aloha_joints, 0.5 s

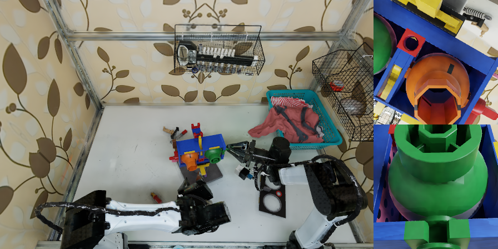R joints 8 101 35 59 -62 -92, 353 -103 160, 33 94 -4, 9 1 100, 16. L joints -78 87 54 -37 -68 82, 216 44 179, 94 5 -34, -22 84 -49, 46. Camera -120 54 893, 63 2 -78, 1 -100 -2
[-1.362, 1.512, 0.949, -0.639, -1.195, 1.434, 0.49, 0.146, 1.762, 0.618, 1.023, -1.083, -1.607, 0.17]

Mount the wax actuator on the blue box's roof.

[-1.363, 1.514, 0.964, -0.680, -1.212, 1.402, 0.50, 0.146, 1.762, 0.618, 1.023, -1.083, -1.607, 0.14]
